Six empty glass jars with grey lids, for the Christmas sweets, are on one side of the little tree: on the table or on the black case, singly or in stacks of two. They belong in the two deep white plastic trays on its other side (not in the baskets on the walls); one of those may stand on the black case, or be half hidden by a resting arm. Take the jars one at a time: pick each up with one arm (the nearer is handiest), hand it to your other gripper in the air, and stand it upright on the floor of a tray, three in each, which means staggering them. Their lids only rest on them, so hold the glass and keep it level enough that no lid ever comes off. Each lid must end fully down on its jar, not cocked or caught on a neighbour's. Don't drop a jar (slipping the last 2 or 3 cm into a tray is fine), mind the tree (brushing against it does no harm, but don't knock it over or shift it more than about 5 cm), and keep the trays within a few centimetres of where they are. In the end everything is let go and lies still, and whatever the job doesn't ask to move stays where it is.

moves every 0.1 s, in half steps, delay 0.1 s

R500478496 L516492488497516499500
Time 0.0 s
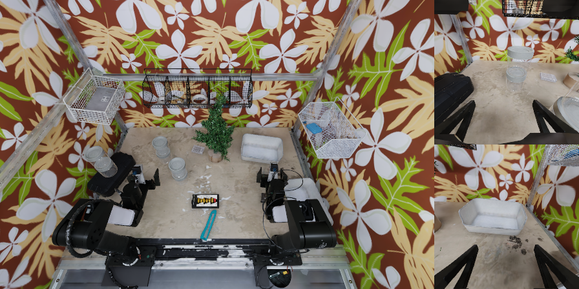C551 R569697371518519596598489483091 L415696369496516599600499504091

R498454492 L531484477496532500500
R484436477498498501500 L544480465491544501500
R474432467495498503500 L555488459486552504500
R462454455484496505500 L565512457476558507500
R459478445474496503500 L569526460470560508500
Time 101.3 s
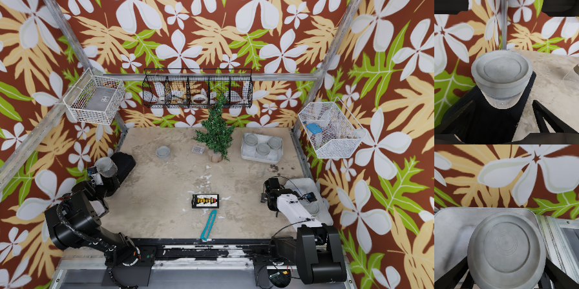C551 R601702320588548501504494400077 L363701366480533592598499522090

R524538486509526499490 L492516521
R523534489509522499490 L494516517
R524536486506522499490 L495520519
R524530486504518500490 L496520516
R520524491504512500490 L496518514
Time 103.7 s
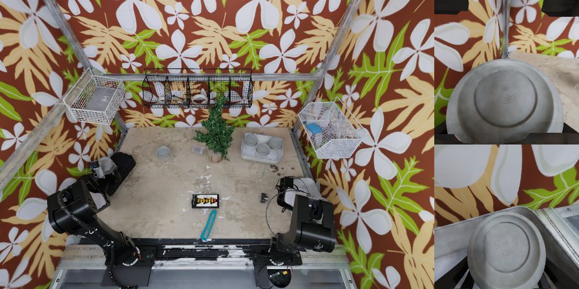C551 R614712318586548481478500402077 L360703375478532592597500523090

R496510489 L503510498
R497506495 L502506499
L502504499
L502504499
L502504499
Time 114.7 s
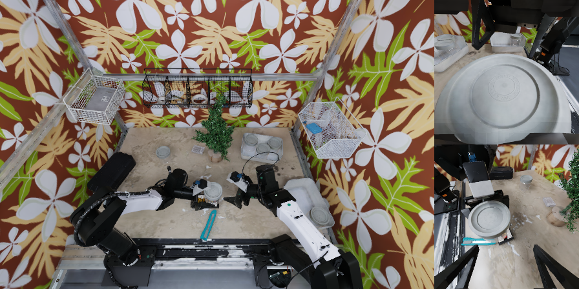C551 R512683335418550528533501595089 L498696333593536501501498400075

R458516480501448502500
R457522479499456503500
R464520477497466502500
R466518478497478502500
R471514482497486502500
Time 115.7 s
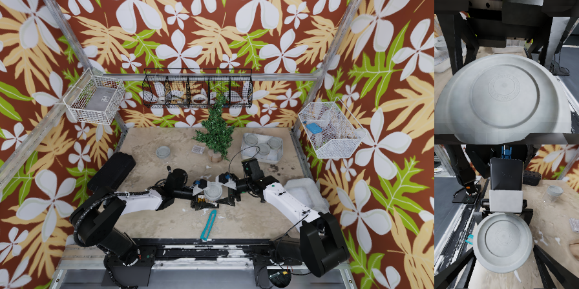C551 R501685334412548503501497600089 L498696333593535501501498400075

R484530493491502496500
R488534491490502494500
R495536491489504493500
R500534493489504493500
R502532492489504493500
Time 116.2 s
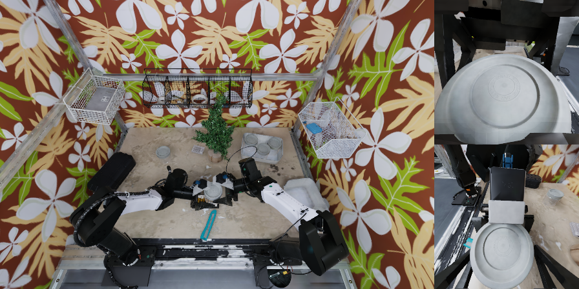C551 R498685334411546502501496600089 L498696333593535501501498400075

R504532491489504493500
R504532491489502493500
R504532491489502493500
R504532491489502493500
R504532491489502493500
R504532491490502492500
R504532491490502492500
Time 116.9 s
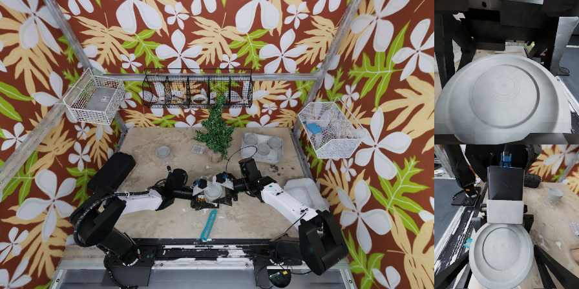C551 R498685334412547502501497600089 L498696333593535501501498400075

R504528491491502493500
R504524491491502493500
R504524491493502495500
R504522491493502495500
R504522491493502495500
R502520492493502495500
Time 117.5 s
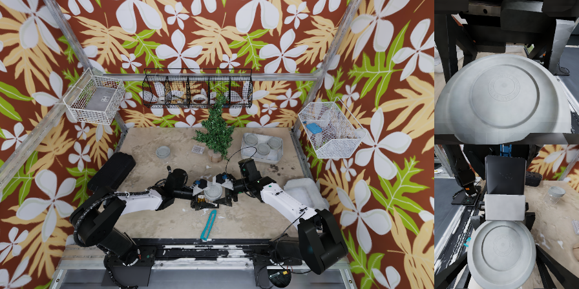C551 R498686334412547502501497600089 L498696333593535501501498400075

R502520492493502495500
R502520492493502495500
R502520492493502495500
R503520494493502495500
R503518494495502496500
R502512496
R501508497
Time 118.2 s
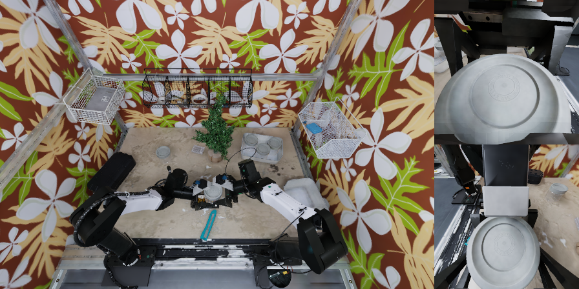C551 R498688333413549502502500600089 L498696333593535501501498400075

R501504497
R501504497
R501504497
hold
hold
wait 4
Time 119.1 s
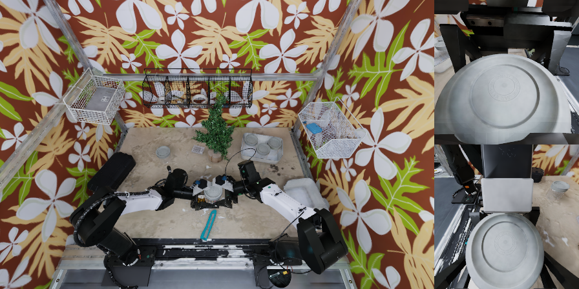C551 R498689333413549502502500600089 L498696333593535501501498400075

hold
R500498500500500500471
R501498502500500500471
R501498502500500500484
R501498502500500500484
R501498502500500500484 L500502500500500500517
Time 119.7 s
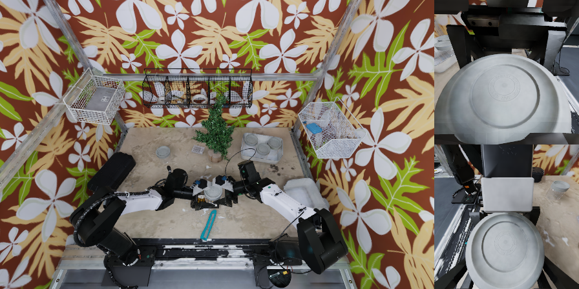C551 R498689333413549502502501600077 L498696333593535501502498400075

L500502500500500500517
L498502501500500500513
L497504499
R523494500 L483508498
R545488502 L469510499
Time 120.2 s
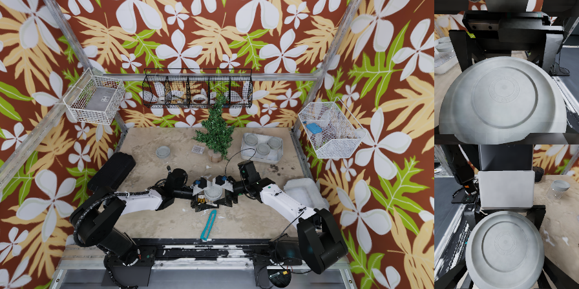C551 R498689333413550502502501600077 L498695333594534501501499400090

R554488501501516502490 L451516499
R549482497503530505490 L433528497496498505500
R536484490503540505490 L426540500493492509500
R531494501500548504490 L427544501492488510500
R526498517499556503490 L429544509489482509500
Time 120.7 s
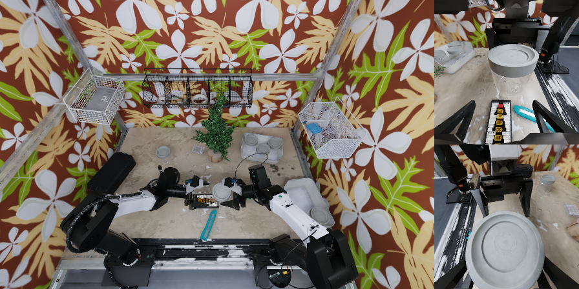C551 R508689331415550515517500598077 L490693335595532504504503400090

R526500524499560503490 L431544517488476507500
R527496526501562502490 L434546522490472506500
R532492530504564502490 L436542526491470505500
R538492533504566502490 L437536530493468504500
R542492536504566502490 L435532536493464504500
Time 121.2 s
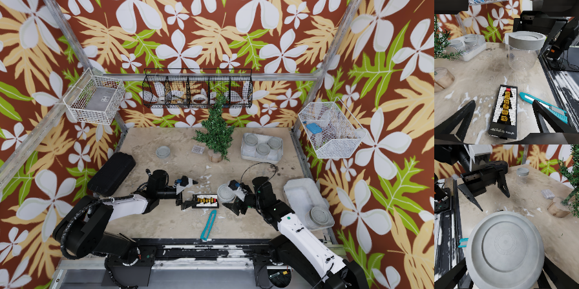C551 R513690331425552541548500588077 L479697340593533517518501402090

R547492537504568502490 L434532538493462504500
R552490537505568504490 L434534538493462504500
R561490536504570502490 L434536538490460503500
R568492537502570503490 L433536537490460503500
R580490541502572503490 L433536537492458502500
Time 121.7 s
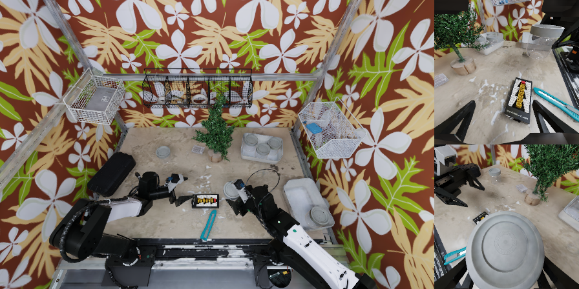C551 R519689334444551565575499566077 L468699347588532535537501407090

R588486544504572502490 L432534538492458502500
R596484541503570501490 L431536536492456502500
R598476537505568501490 L429536537492456502500
R596468530506568503490 L429540537489454502500
R596458525509568504490 L427544538489454502500
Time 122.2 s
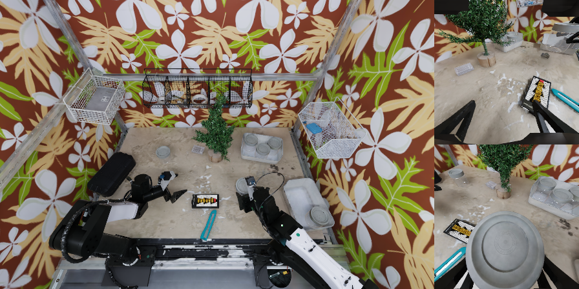C551 R534690339472553580594498534077 L457700354578530555557502418090

R592454518512568505490 L426546536488454503500
R591456514514568504490 L425546535489454502500
R590460508513570502490 L424542533489454502500
R590460503513570502490 L424544533489454502500
R587460498513570502490 L423542531489456502500
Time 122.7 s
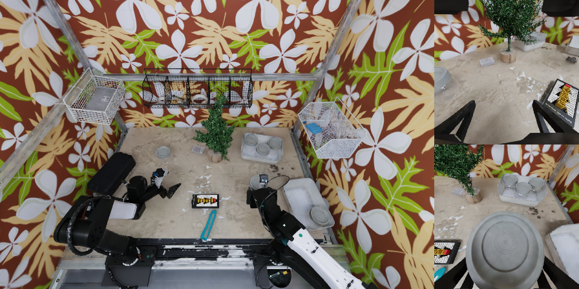C551 R548687340504553585600497497077 L446703362564530571574501433090

R584462493512570500490 L423542531491456501500
R583464488512570500490 L421544528490456499500
R582466487512570500490 L421542528490456499500
R584468481513568499490 L421540528490456499500
R585468478512568497490 L421538528491456501500
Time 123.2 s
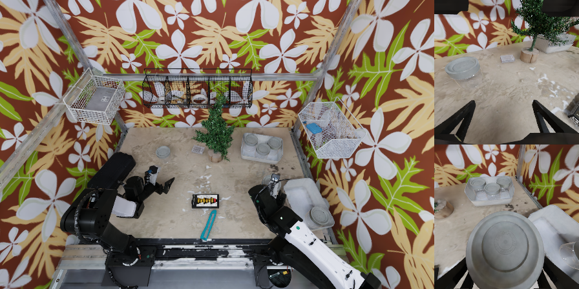C551 R560685339534553578592497462077 L435706369547530583587500451090

R585468476514570496490 L419536529491456501500
R585466476513570495490 L419534531493456500500
R585472476514568492490 L428532540496460500500
R586476477514568492490 L440536544496464500500
R576488491514552492490 L459536540494474501500
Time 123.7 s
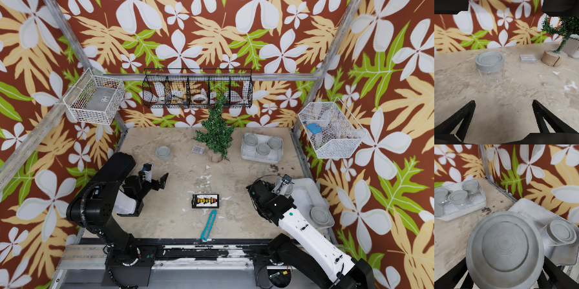C551 R572685335560554559571497430077 L425709375529531591595500469090

R560494504513534490490 L472532531493480500500
R544498516513520490490 L480530521493484500500
R534500519510512489490 L485534514493488500500
R525496515507506489490 L484536505491488501500
R520496514506504490490 L488536503491490501500
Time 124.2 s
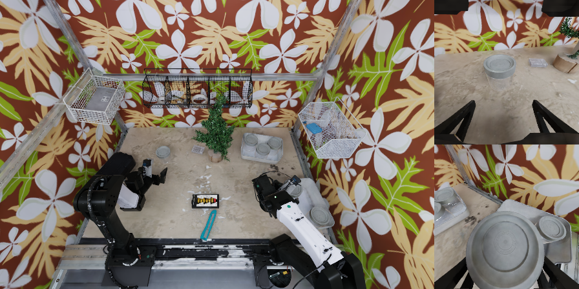C551 R581688336571553547557498418077 L422710382523529593597500476090

R517498513506502490490 L489534502491492501500
R519502512504504491490 L491534505491492501500
R519504512504504491490 L493536504491492501500
R517504513502502492490 L493536504491492501500
R516504511503502494490 L492536502488492500500
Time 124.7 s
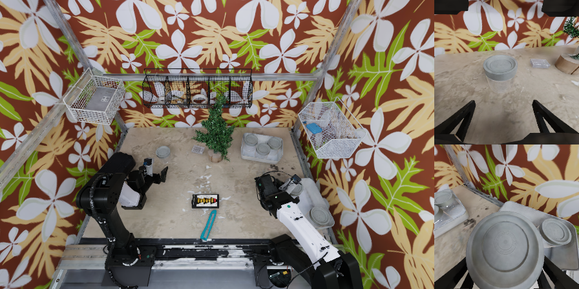C551 R583689338572551547556498417077 L422710384523529593597500476090

R512500509503502494490 L490534499488492500500
R510496506503502494490 L490534494488492500500
R508496502501502495490 L490538492487492501500
R509496499501504495490 L489540490487492501500
R511496498501504495490 L488540491487492501500
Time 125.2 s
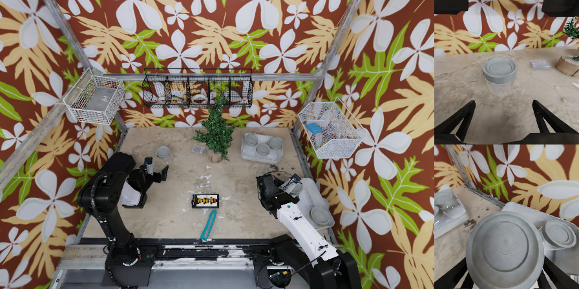C551 R583690340571551548557498418077 L423710385523528593597500477090

R511496498501504495490 L488540491487492501500
R511496498501504495490 L488540491487492501500
R510496497501504495490 L488540491487492501500
R510496497501504495490 L488540491487492501500
R510496497501504495490 L488540491487492501500
R510496497501504495490 L489536490488494500500
R510496497501504495490 L493526492491496501500
R510496497501504495490 L496516493494498501500
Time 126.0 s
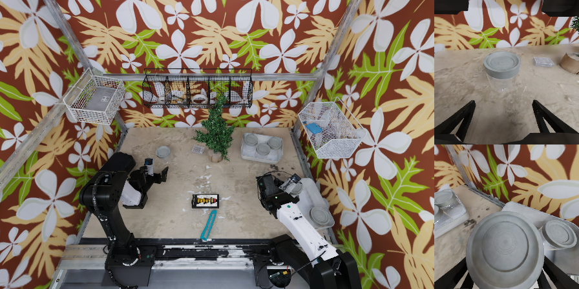C551 R583690340571551548557498418077 L422713385520531593598499479090

R511494498501504495490 L496512493
R508494498501504495490 L499510494
R506492499501504495490 L499510494
R504494500 L499510494
R504494500 L499508494
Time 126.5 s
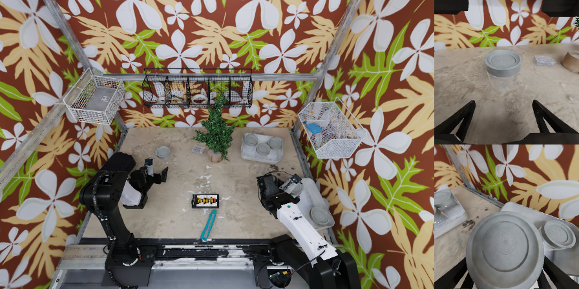C551 R584690340572550548556498417077 L421714385519532593598499480090

R504494500 L499508494
R504492500 L499508494
R504492500 L499508494
R504492500 L499508494
R504492500 L499508494
R504492500 L499506494
R503494501 L499506494
R502494499 L499508494
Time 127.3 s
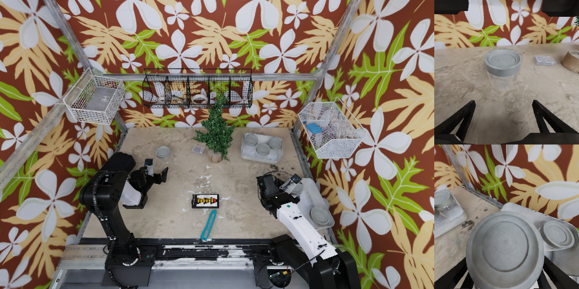C551 R585690339573549547556497417077 L421714385519532593598499480090

R500496500 L499506494
L499506494
L499506494
L499506494
R510510506 L501510506
R524524509 L501514518
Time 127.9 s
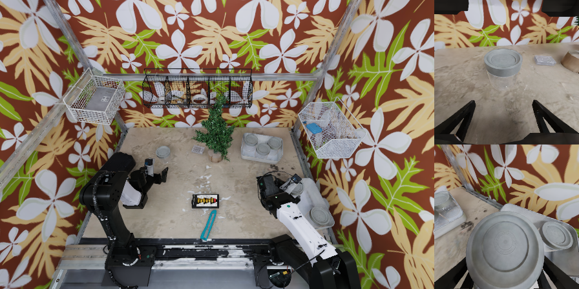C551 R585690339574549547555497417077 L421714385519533593598499480090

R539540514 L503518533
R543550521 L507518544
R539550535503490505490 L509518551
R535550544506486506490 L510520552
R535550551509484507490 L509522548
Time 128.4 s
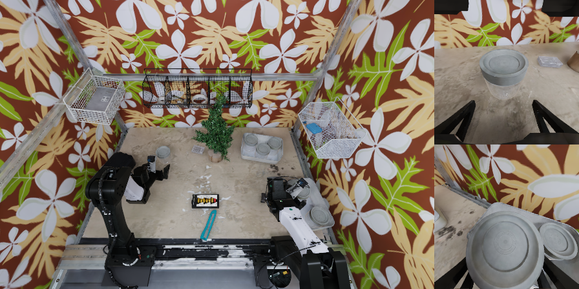C551 R596699338578549540549493413077 L422717392519533592598500480090

R534544554510482506490 L509522543
R519524552512482505490 L506518526
R514512552516482504490 L504516523
R513508550516484504490 L505514520
R515514542514486504490 L506512522
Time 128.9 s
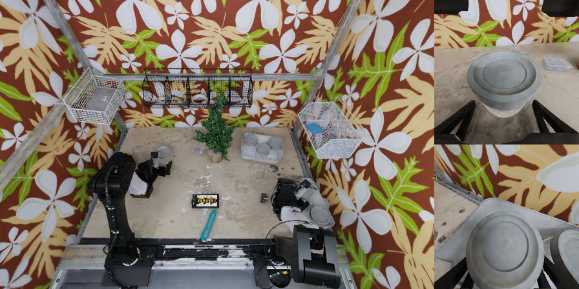C551 R604709342577550540550492414077 L423719400519533592598500480090

R514514536511488503490 L507512519
R510506536511486503490 L505512516
R509500534513488502490 L504512514
R508500533511488503490 L503512512
R506502529511488503490 L503510512
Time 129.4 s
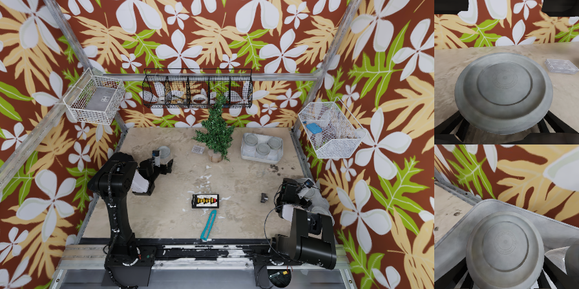C551 R608712344576550541550493414077 L424721403519533592598500480090

R504502527509488504490 L503510512
R504502527509488504490 L504510514
R502500527508488502490 L504510511
R498500524508488502490 L504510507
R494500522506488503490 L504508502
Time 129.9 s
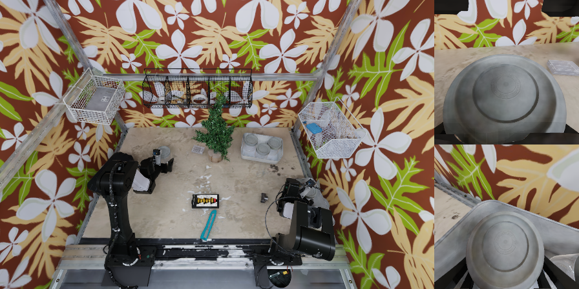C551 R611713346576549542551495414077 L424721405519533592598500480090

R492500518505490504490 L501508502
R493500516505490504490 L501506502
R493500516505490504490 L501506502
R493500516505490504490 L501506502
R493500516505490504490 L501506502
R491500517504490502490 L501506502
R491500517504490502490 L501506502
R493500516504490502490 L501504502
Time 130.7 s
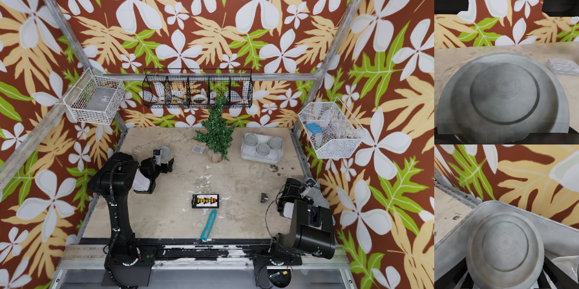C551 R611713346576549543551495414077 L425722405519534592598500480090

R493500516504490502490
R493500516505490504490
R491500517505490504490
R490500515505490504514 L501498502502500499470
R490500515504492502513 L501498502502500499470
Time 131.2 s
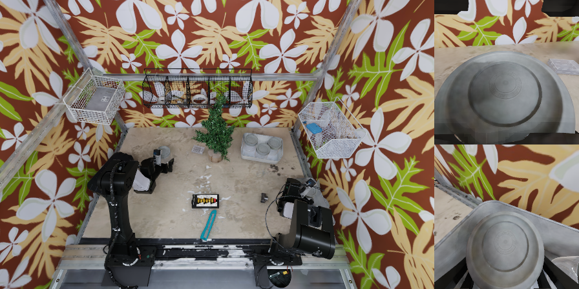C551 R611713346576549543552495414078 L425722405519534592598499480084

R490500515504490502510 L500498500500500500484
R492500514504490502500 L500498500500500500486
R477488504504492502500 L500484500500500500486
R462474494503492505500 L500468500500500500486
R448456482502492503500 L508454490500504500490
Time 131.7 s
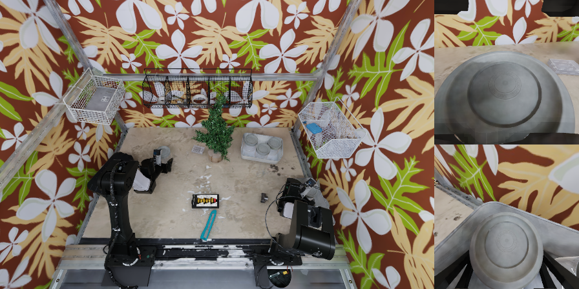C551 R610712346576548544552496415089 L425722406519534592598499480076

R440450473500492504500 L517440481502510499490
R436466475494480506500 L530438468504518500490
R437480479490470506500 L540444458506524499490
R439494494487458505500 L550454450506530499490
R433506509487446505500 L555458447507534500490
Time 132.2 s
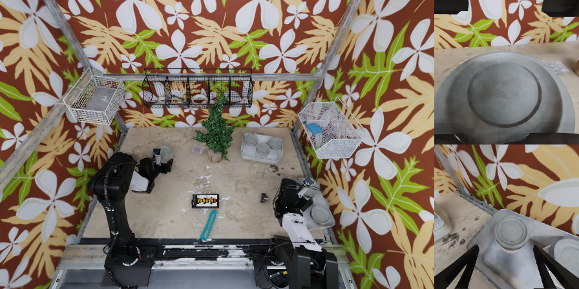C551 R601699343573544553559501419089 L428718401524537590597498475076

R429518518484438505500 L556454449508534502490
R424520521486432504500 L556450449510536501490
R421514523489428504500 L556448449512536500490
R419508524490428503500 L555450447510536501490
R418506522493428504500 L554454445510536501490
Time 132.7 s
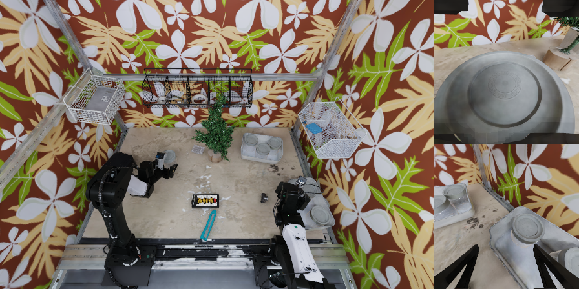C551 R592697345554546571580498440089 L437715392540538584591496458076

R415504522493426504500 L555454444510536501490
R415502517495426503500 L554458443510536501490
R412498517495424503500 L554460443510536501490
R409488514498424504500 L553460441509536499490
R406480513500422504500 L553460441509536499490
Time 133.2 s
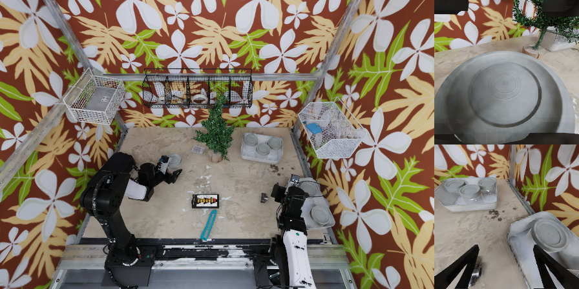C551 R582697346528548583595497470089 L446711382555537575582496443076

R403464513505422504500 L552460439509536499490
R404456510507422505500 L552462439509536499490
R400452503507422505500 L551464437509536499490
R399452494507424505500 L550466436507536500490
R398450483506424506500 L549466434507536500490
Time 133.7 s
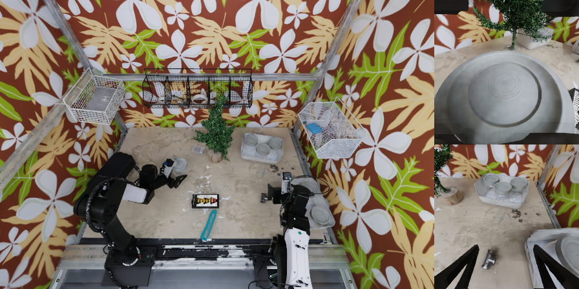C551 R571693347496550587600497506089 L455708373567537564570496429076

R398450476506424506500 L549466434507536500490
R402452471504424507500 L549468434506536499490
R404456466505424509500 L548472432506538499490
R407458464505424509500 L546474432506536499490
R410458460506426510500 L546472432506536499490
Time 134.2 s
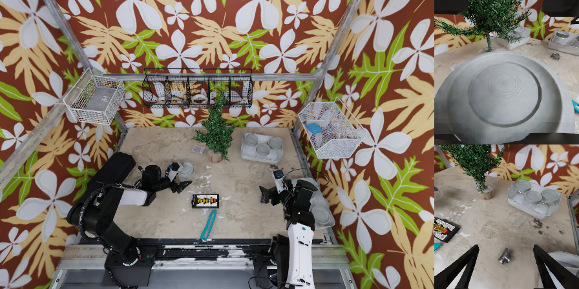C551 R558686344466551579591497541089 L464704364578537550555497417076

R411456459506426510500 L546470432506536499490
R412456456507426512500 L546470432505536497490
R415456454505426513500 L545468434505536497490
R413454451506426515500 L545468434507536496490
R415454450506426515500 L544464437509536495490
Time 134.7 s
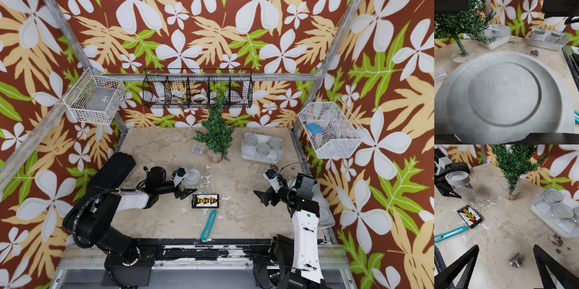C551 R548682340441553561571498571089 L473703353586538534539495408076

R417452449506428518500 L546458440510536494490
R420454447504430519500 L546454443510536494490
R423450448505432520500 L548452444510536494490
R425450447505434520500 L546452443510536494490
R428448447503434521500 L545456441509536495490
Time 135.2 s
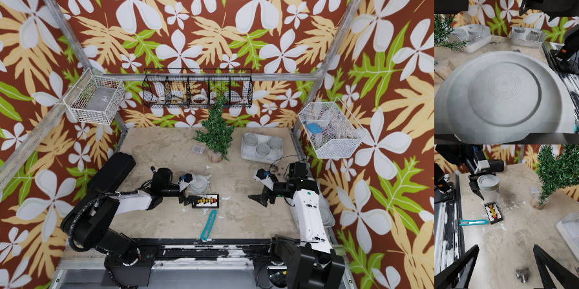C551 R538679336422554532537499593089 L482700343591538517521495402076

R421462456501442522500 L546460443508532493490
R417474465499450522500 L545464450508530493490
R433478472496466521500 L533466465508522493490
R443484489498482520500 L527472479508516493490
R451486503499492519500 L525480488508510493490
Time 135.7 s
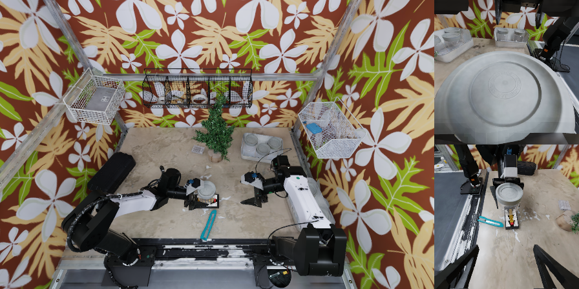C551 R527679331416555505506500600089 L491698335592538504506496400076

R450492506498496517500 L526486489506508494490
R457496502494498517500 L525488495506506494490
R468494498493500516500 L518480503507504491490
R472492496495498515500 L517476509508502490490
R473494493494498513500 L517476509508502490490
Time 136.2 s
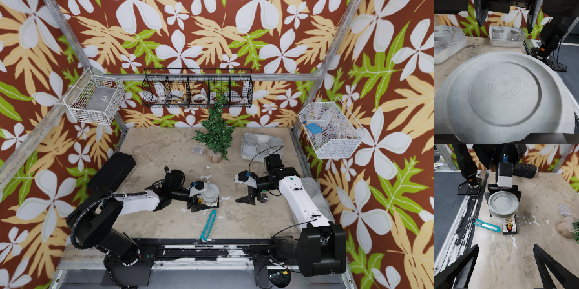C551 R521680333416553505504497600089 L494699332592539500502495400076

R472496491494496513500 L520476507508502490490
R473498490493496511500 L519478505509502492490
R473496490493496511500 L519478505509502492490
R475496489493496511500 L517476506509502492490
R479496487491496512500 L514476508508502490490
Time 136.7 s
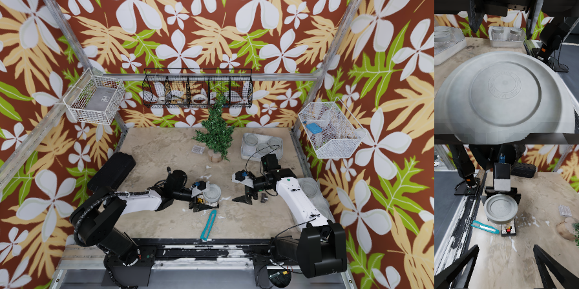C551 R518682334416554506505497600089 L496700332592539500502495400076

R483494487491496512500 L511476507508500490490
R485492483491494512500 L509476507508500490490
R485492483491494512500 L507474505507502491490
R486492480491494512500 L506476503508502493490
R486492480491494512500 L506478503508502493490
